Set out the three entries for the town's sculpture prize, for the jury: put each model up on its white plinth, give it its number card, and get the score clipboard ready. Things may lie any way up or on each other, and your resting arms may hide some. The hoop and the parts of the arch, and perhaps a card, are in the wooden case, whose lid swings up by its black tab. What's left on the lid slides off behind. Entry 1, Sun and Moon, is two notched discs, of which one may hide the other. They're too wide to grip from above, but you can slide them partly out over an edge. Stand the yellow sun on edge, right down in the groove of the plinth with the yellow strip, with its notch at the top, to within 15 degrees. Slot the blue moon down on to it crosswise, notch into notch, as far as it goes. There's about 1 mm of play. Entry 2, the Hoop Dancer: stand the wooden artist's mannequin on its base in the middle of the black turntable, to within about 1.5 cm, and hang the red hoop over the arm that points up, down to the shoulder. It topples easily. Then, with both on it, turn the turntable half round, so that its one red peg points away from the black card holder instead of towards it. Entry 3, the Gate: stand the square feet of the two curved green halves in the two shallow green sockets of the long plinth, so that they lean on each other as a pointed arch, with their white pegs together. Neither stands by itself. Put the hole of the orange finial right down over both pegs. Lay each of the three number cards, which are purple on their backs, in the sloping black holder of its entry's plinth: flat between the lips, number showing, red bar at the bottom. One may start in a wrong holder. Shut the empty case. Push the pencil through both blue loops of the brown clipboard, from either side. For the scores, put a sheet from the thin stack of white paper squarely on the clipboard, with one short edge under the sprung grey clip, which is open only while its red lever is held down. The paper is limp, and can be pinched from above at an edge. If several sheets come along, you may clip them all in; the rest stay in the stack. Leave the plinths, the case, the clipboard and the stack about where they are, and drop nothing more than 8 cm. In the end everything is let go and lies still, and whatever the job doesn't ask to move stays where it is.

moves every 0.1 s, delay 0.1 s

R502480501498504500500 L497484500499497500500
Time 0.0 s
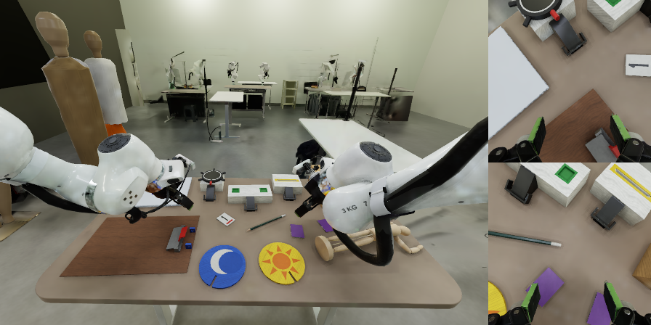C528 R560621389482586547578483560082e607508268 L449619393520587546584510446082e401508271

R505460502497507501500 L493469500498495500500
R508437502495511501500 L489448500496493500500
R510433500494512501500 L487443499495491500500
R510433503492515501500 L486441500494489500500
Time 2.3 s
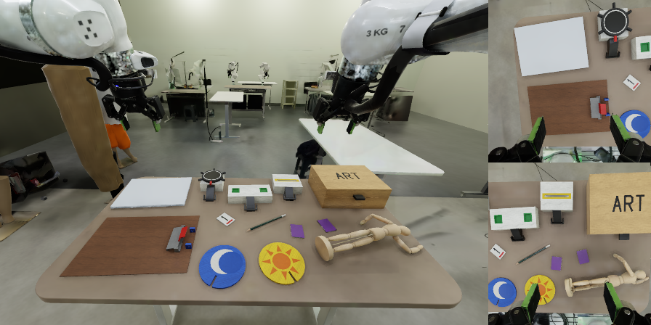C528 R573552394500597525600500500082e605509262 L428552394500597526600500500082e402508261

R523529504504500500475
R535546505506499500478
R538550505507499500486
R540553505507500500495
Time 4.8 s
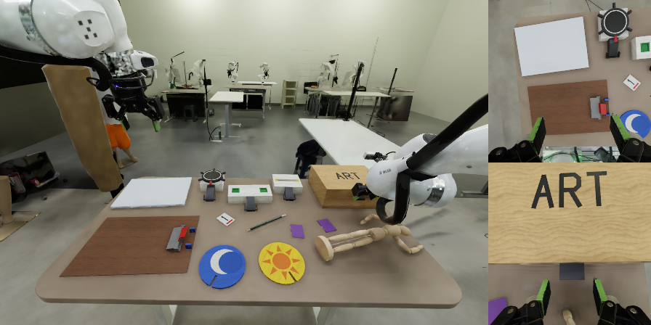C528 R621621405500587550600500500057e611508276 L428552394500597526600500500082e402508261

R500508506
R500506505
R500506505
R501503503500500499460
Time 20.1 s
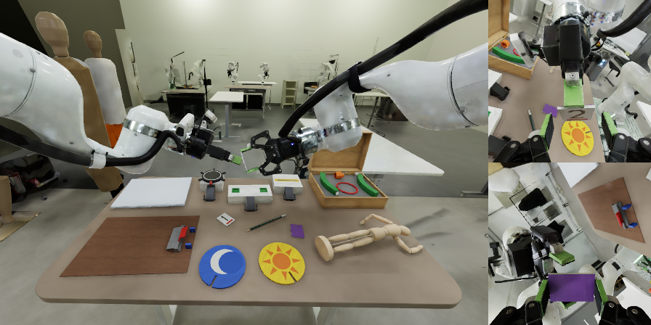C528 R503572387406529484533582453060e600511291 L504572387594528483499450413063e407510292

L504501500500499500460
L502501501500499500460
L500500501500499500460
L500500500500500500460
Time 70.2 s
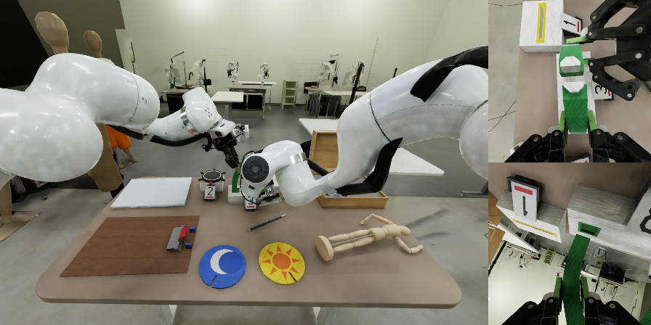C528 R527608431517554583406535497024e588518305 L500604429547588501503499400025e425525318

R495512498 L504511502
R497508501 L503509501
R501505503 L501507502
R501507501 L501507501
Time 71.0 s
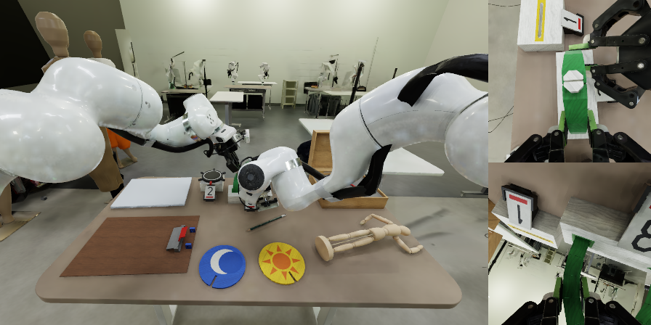C528 R526613430519553583407537497024e586520307 L501609429548588502503501400025e426525318

R500502500 L500503501
R500502500 L500503501
R500502500 L501503501
R500502500 L501503501
R500502500 L501503501
R500502500500500500514 L501502501500500500514
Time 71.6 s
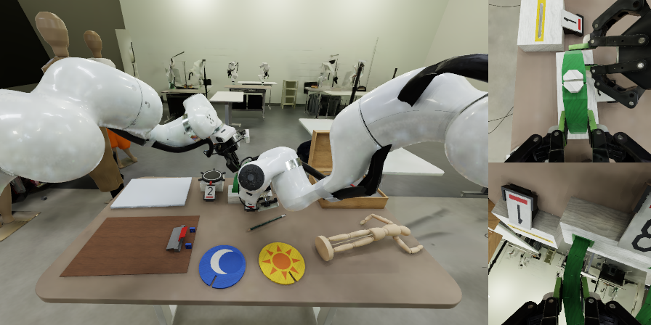C528 R526613430518553583407537497024e586520307 L501609429548588502503501400025e426525319

R500502500499500500513 L500501501500500500514
R500502500499500500513 L500502501500500500514
R500499500500500500508 L501500501500500500508
R497488489 L495485500
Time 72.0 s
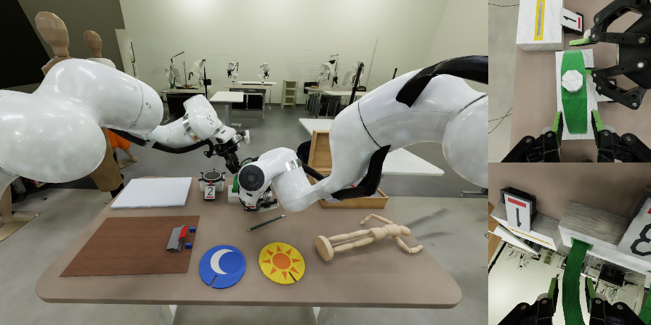C528 R526614430518554582407537497037e586519306 L501610429548588502503501400038e426525319

R495481477 L488472500
R505474467497502504500 L477462495
R516474465493504508500 L471462491
R536475468486507516519 L463463483499498501500
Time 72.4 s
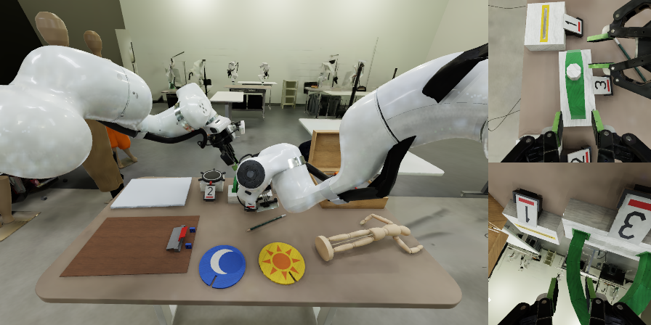C528 R525607421517556581406533498037e589515298 L495598429548588502503501400039e422522315

R548476468481510522519 L455462477498497501500
R554480476480512523517 L449461473498495502500
R532490486487507514508 L470477484499497502500
R527496490487507513500 L473479485499496502500
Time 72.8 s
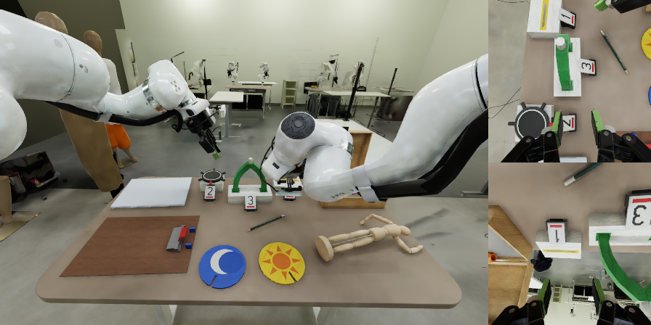C528 R544597411509576564400506508056e600509280 L478582421547588503508499400039e413514304

R516499494491507510500 L486491493498497501500
R536491497487510513500 L467475485498495502500
R544493496483516517500 L459466479497492503500
R556495502478520519500 L450459474496488504500
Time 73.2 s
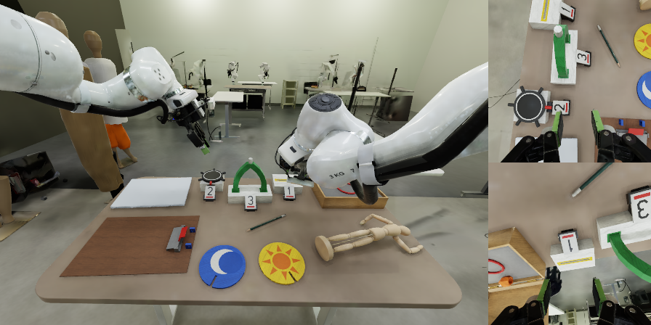C528 R556596409503587549403490524056e604508276 L468575416545589504515497401039e408511297

R555493508480521518500 L450459472495487504500
R550499514480523515500 L453464476495485505500
R554502520481525514500 L453463477494484505500
R556505527482526511500 L452460476494481505500
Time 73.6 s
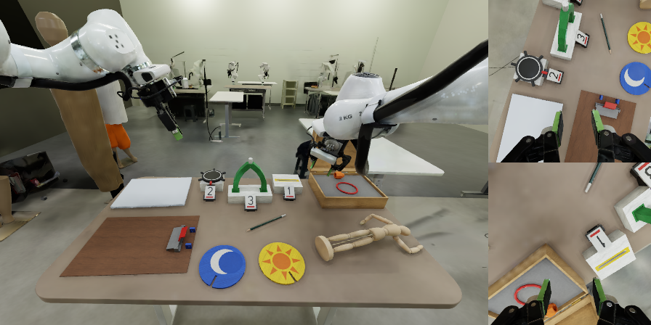C528 R584595414491598520426480564056e606510285 L445556405537592507538491408039e400508282

R552506530484526509500 L451460475494479506500
R549510536486526507500 L452462476495477507500
R547512540487526506500 L453462476495476507500
R542515545490524504500 L452461477496474506500
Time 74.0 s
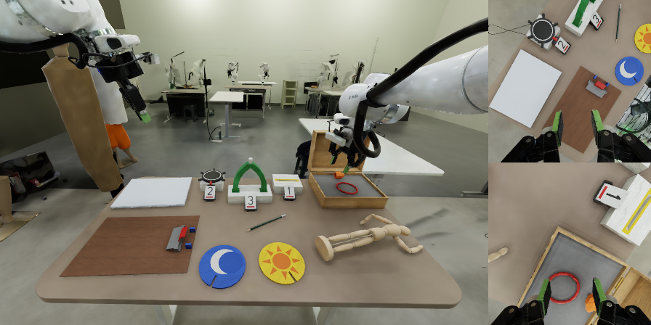C528 R603598426486599506455488589056e606515303 L427542396528595510564489424039e397508274

R538517548491522503500 L452460476496472506500
R529519548494518502500 L452461476497469507500
R523519546495515501500 L453461476497467507500
R514513535497511500500 L458464479499469506500
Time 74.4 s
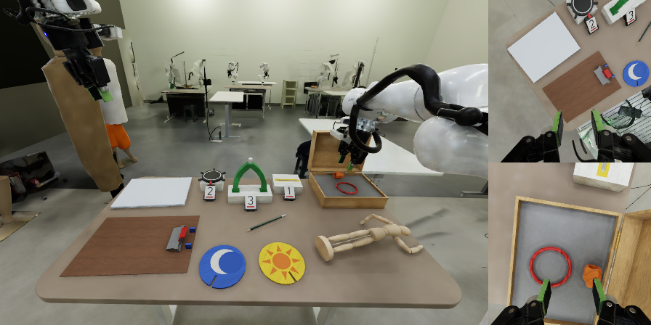C528 R619607445483599500485497599056e608530326 L407525386514598515591493459039e396508269

R509508525498508501500 L460467480500471505500
R504501511499504501500 L470476485500477504500
R502499503 L480482488500483503500
R498498499 L491492496500492502500
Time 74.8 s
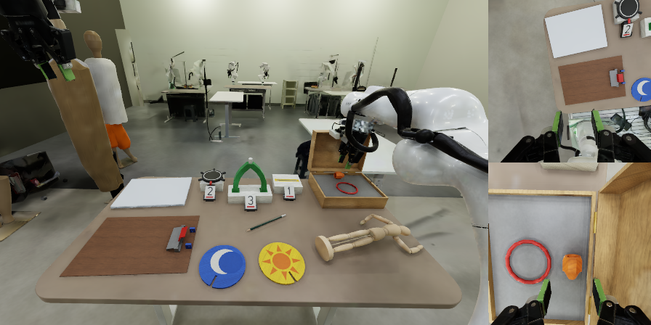C528 R623611453483599499495500600056e610542336 L392513379502598518600499496039e397508267

R498499499 L497498499
hold
hold
hold
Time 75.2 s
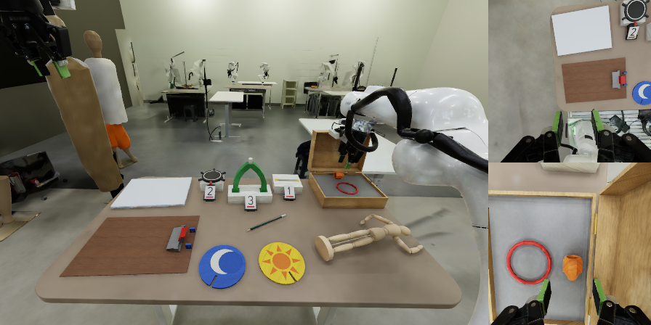C528 R622610453483599499494500600056e610542337 L391512379500598518600500500039e397508268

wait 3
R498512500500501500500
R496525500500502500500
R495532502501503500500
R494532498499503501500
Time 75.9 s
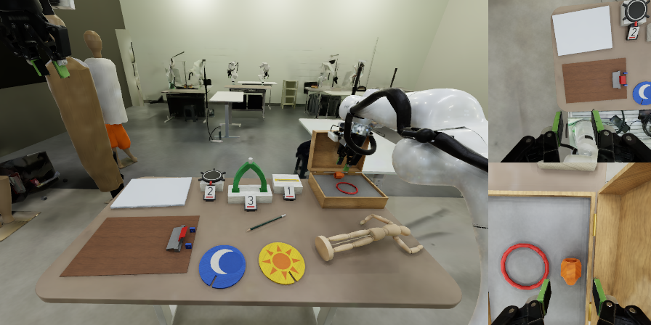C528 R622614455484599503497497600056e610541336 L391512378500598518600500500039e397508268

R494534494497501501500
R495537492496500500500
R500500500500500500500
R500500500
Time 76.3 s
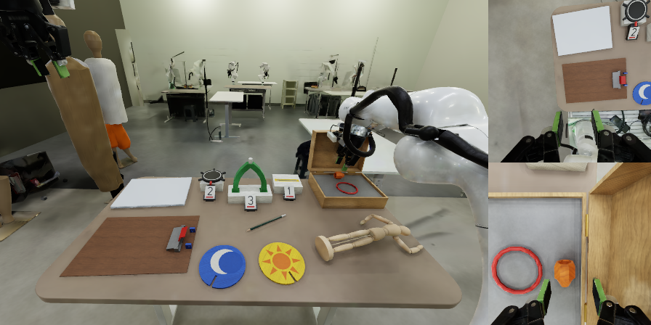C528 R621614456483598506499494600056e609540335 L391512378500598518600500500039e397508268

R500500500
R501501502
hold
hold
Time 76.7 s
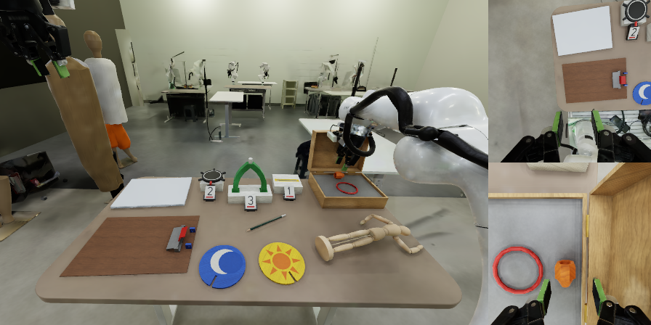C528 R621614456483598505498495600056e610540335 L391512378500598518600500500039e397508268

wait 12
R502488499
R505474499
R506460499
R505458497
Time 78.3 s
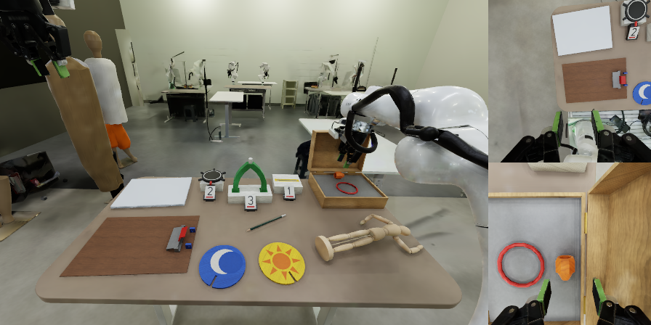C528 R623608456483598504499495600056e611541336 L391512378500598518600500500039e397508268

R504466498
R504471499
R502476504503500500500
R499481503503500500500
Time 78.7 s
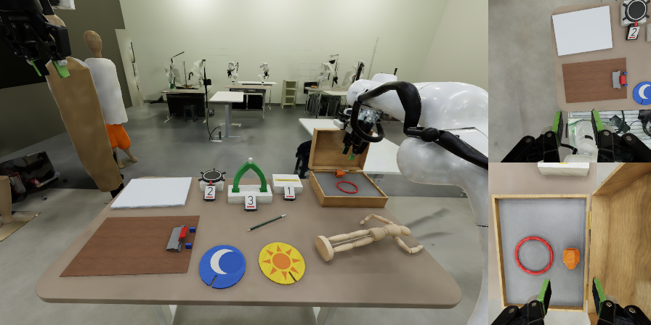C528 R625598454483599502498497600056e613541336 L391512378500598518600500500039e397508268

R497490503
R498492503
R498491502
R498491502
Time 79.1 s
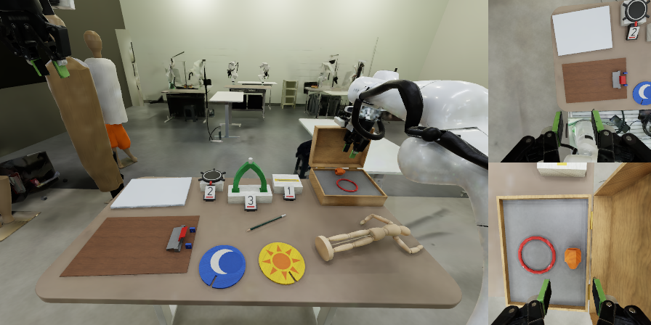C528 R625597455483599503499496600056e613541336 L391512378500598518600500500039e397508268

R498492502
R499494501
R500497501
hold
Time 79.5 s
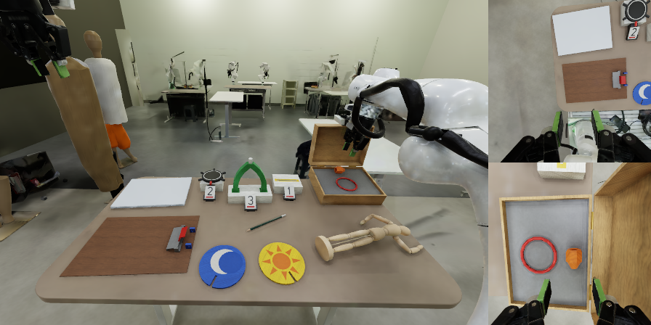C528 R625595455483599504498495600056e613541336 L391512378500598518600500500039e397508268

hold
R500502504
R500505506
R500507508
R500507507
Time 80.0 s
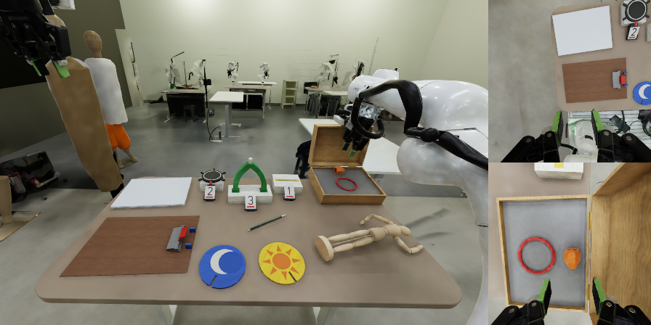C528 R624596456483598505498495600056e613542337 L391512378500598518600500500039e397508268

R500507506
R500507505
R500508505
R500508505
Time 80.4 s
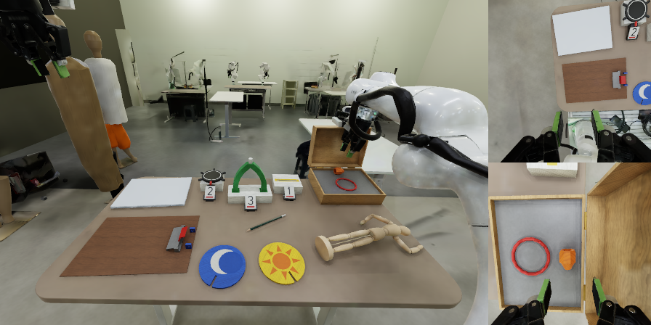C528 R624599460483598506499494600056e614547339 L391512378500598518600500500039e397508268

R500509504
R500509504
R500507501
R500506500
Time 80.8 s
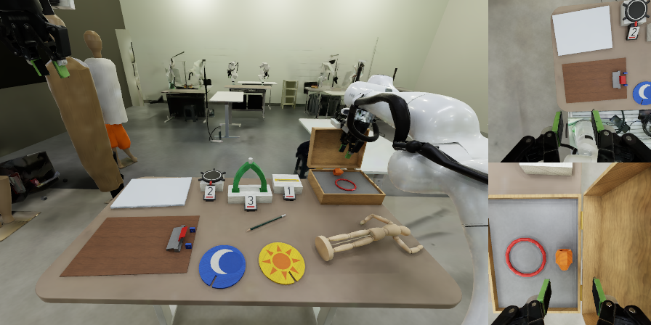C528 R625601462483598506499494600056e615551342 L391512378500598518600500500039e397508268

R500507500
R500507500
R500508499
R500508498
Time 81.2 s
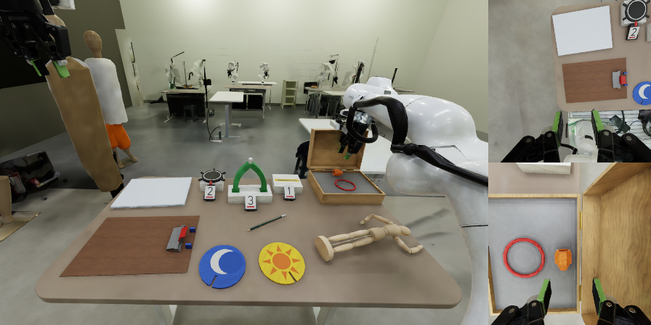C528 R625603463483598506499494600056e615553343 L391512378500598518600500500039e397508268

R500508497
R500507497
R501507497
R501507497
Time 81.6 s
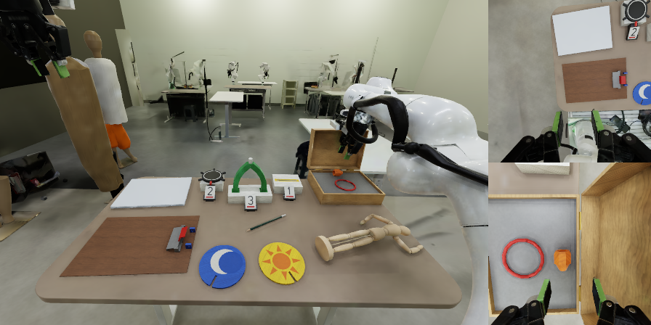C528 R624603463483598506499493600056e615552342 L391512378500598518600500500039e397508268

R501507497
R501507497
R500507498
R500505499
hold
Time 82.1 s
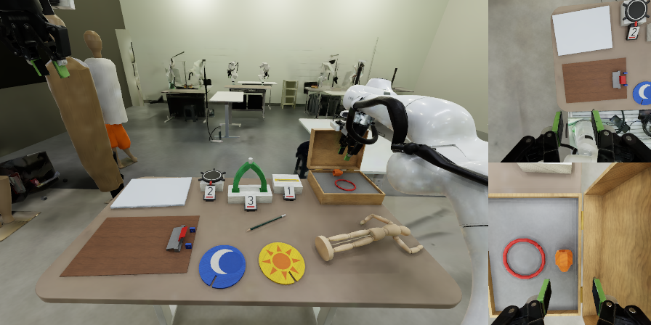C528 R625604463483598505499495600056e615552343 L391512378500598518600500500039e397508268

hold
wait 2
R500502492501500500493
R500503484502500500493
R498508482504501500494
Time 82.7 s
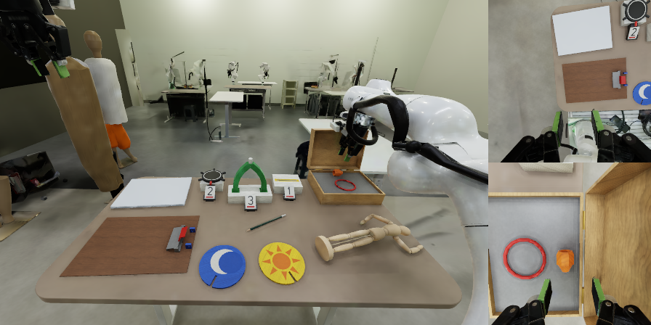C528 R625605460483598506498494600049e614547340 L391512378500598518600500500039e397508268

R497512487505502500500
R499513495504501500500
R500511499503501500500
R499507502503501500500
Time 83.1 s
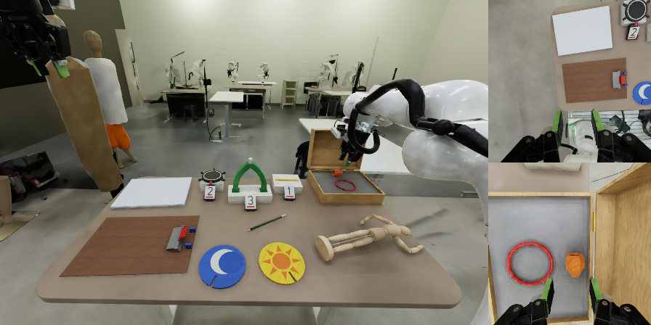C528 R624609457483598511500489599049e610536332 L391512378500598518600500500039e397508268

R498509502504501500500
R498509501503501500500
R499506501503501501500
R499505501
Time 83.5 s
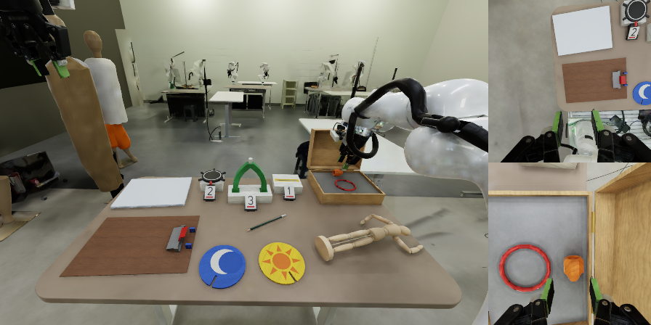C528 R623612457484598515501485599049e610534330 L391512378500598518600500500039e397508268

R498507502503501501500
R498505502
R499502501
hold
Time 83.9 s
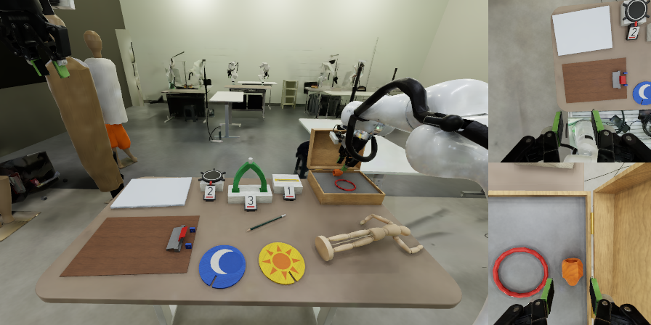C528 R622614458483597518502482598049e609534330 L391512378500598518600500500039e397508268

hold
hold
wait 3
R499508501
R498515503
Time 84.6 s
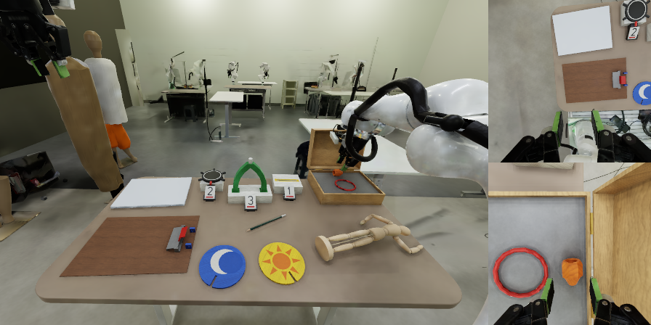C528 R622614458483597518502482598049e609534330 L391512378500598518600500500039e397508268

R498514504
R498512504
R498508503
R498510503
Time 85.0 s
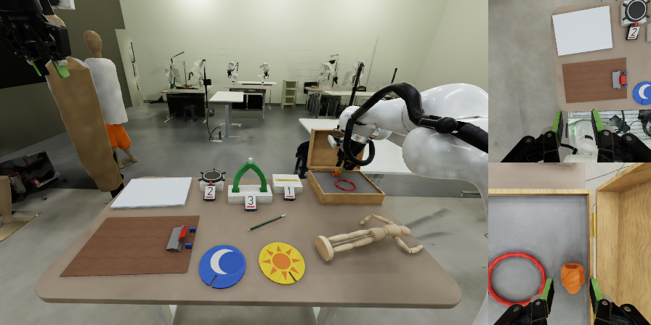C528 R622619458483597518502482598049e609535331 L391512378500598518600500500039e397508268

R499508503
R499505502
R499505502
R499507502
